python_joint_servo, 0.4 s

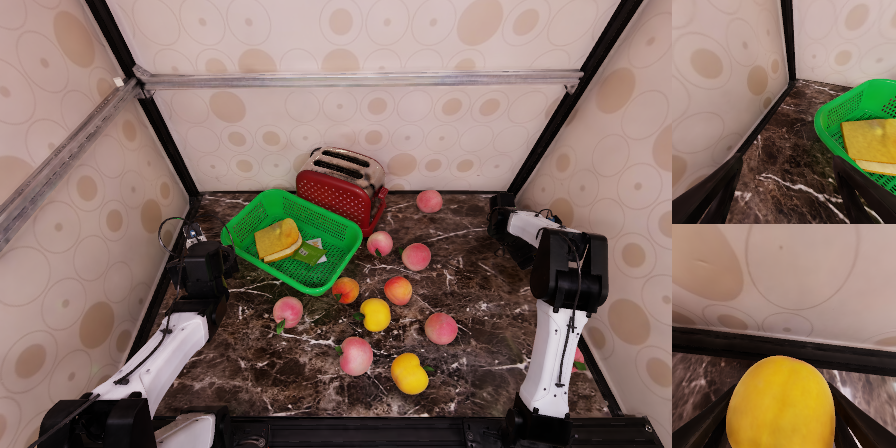R joints -4 134 98 -40 49 66, 456 -514 49, 3 -77 -63, -99 -9 6, 81. L joints 0 70 34 8 -28 -6, 360 389 177, 77 48 -42, 47 -87 -14, 91. Camera -54 62 800, 64 0 -77, 0 -100 0
right.servo_j([-0.066, 2.331, 1.719, -0.691, 0.855, 1.159])
right.gripper.move(0.081)
left.servo_j([0.001, 1.226, 0.587, 0.139, -0.495, -0.098])
left.gripper.move(0.091)

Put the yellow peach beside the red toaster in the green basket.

right.servo_j([0.186, 2.058, 1.635, -0.828, 0.793, 1.149])
right.gripper.move(0.076)
